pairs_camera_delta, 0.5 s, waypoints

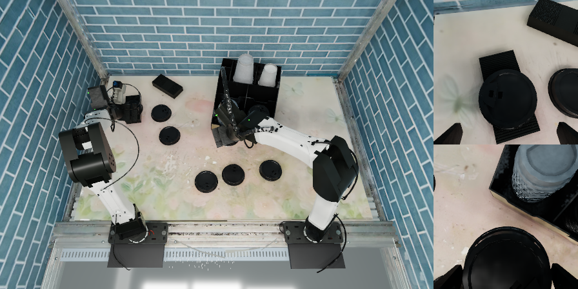R 44 -40 941, -18 1 98, 93 -31 18, 88. L -374 -147 1036, 7 -26 96, 99 10 -5, 94. Camera 936, 1 -47 -88

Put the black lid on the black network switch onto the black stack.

R: position x=+115 y=-52 z=+11 rotation rx=+0.6 ry=+6.5 rz=+13.6 grip=-2 | L: position x=+0 y=+0 z=+0 rotation rx=+0.0 ry=-0.1 rz=+0.0 grip=+1
